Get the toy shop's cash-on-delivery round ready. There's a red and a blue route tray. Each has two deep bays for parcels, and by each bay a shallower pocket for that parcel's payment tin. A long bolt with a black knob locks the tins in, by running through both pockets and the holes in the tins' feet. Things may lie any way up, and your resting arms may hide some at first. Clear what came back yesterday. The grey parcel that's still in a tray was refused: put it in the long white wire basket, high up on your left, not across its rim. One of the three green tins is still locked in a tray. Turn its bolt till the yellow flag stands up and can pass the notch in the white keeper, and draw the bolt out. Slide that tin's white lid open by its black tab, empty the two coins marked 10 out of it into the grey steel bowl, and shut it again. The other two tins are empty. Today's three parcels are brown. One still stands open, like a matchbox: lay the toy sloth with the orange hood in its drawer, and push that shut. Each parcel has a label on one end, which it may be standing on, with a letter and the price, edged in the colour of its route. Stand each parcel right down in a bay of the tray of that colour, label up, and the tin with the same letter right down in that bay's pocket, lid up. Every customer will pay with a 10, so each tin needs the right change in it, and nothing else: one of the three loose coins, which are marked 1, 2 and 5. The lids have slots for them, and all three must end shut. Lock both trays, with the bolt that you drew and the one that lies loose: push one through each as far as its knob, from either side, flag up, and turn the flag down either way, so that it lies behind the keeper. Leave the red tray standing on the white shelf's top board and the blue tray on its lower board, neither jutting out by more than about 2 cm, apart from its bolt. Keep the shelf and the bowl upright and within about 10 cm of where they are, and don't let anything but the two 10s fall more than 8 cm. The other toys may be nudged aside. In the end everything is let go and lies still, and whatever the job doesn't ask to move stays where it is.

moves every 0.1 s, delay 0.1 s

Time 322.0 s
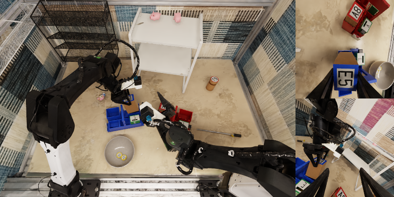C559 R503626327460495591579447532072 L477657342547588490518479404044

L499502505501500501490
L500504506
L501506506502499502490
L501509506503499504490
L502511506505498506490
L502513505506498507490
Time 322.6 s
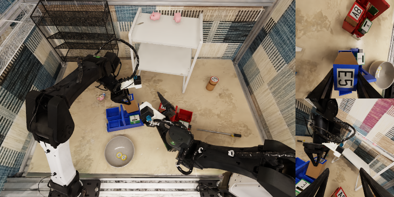C559 R503626327460495591579447532072 L477658342546588490519480404044

L501511505508498509490
L501510505509498510490
L502511505510498510490
L502512505510498510490
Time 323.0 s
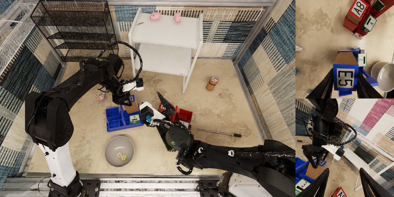C559 R503626327460495591579447532072 L478659341541591495520486403044

L502512505510498510490
L503513505510498511490
L504514504510498510490
L504513504510498510490
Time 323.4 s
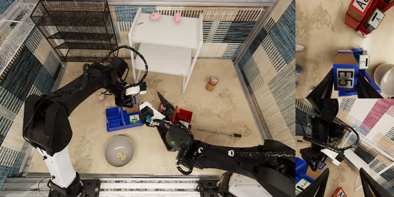C559 R503626327460495591579447532072 L479662341534594501521494402044

L504513503509499507490
L504510503508499505490
L503504504506499502490
L503501504505499501490
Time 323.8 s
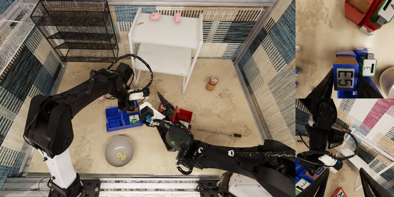C559 R503626327460495591579447532072 L480668340526596506520500402044

L504500504504499500490
L504503503504499499490
L504502502503499499490
L503502501
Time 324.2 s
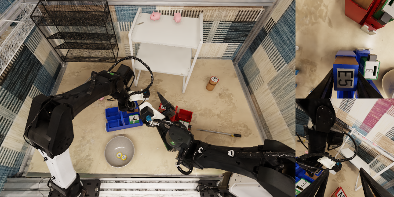C559 R503626327460495591579447532072 L479670340526596506520501402044

L503502500502499500490
L503502501
L503502501
L503501501
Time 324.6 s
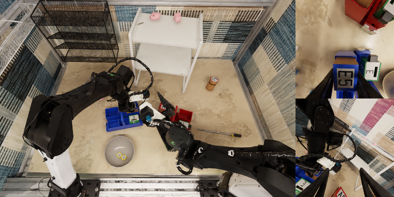C559 R503626327460495591579447532072 L479670340526596507520502402044

L503501501
L503502501
L503501501
L503501501
L503501501
L502501501
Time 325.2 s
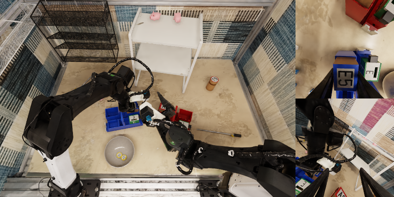C559 R502626327460495591579447532072 L479670340525596508521502402044

L502501501
L502501501
L502501501
L502501501
R509508499496501500500 L502501500500500499514
R518516498492503500500 L501502499499501500509
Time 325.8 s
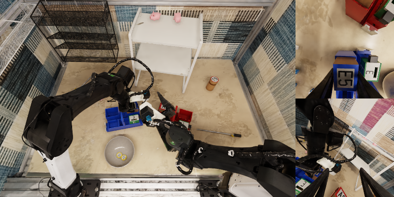C559 R502626327460495591579447532072 L480670340525596508521503402045

R540528496484507501500 L499497496498501500505
R559538494477511502500 L494492493496501501500
R576544499471516505500 L490480490495501502500
R580550503467519506500 L486468489495501502500
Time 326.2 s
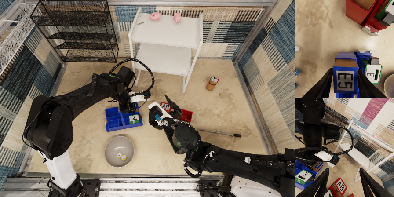C559 R515630326466506594584457533072 L480671339525596508521503402052

R578556509464520507500 L488460494498500500500
R573561510461519508500 L490455499502500499500
R568560515460518509500 L490464499
R562550518462518511500 L491473498
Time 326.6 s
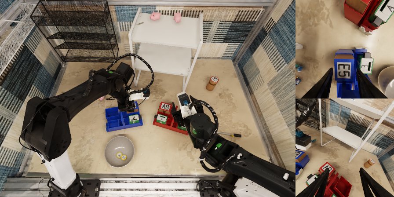C559 R541641333488533593594474522072 L479663339526596509521503402052

R558541524464518513500 L492482497
R554542526464518513500 L492485496
R553544527464518512500 L492485498
R551542527465518512500 L493484498
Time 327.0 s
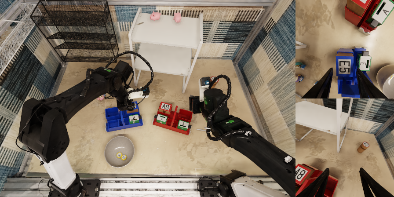C559 R562649347504560580599490502072 L479662339525596508521503402052

R549538530468517512500 L494485499
R548535532469517511500 L497489498
R543530534473515510500 L499494497
R538525535477513509500 L500500498
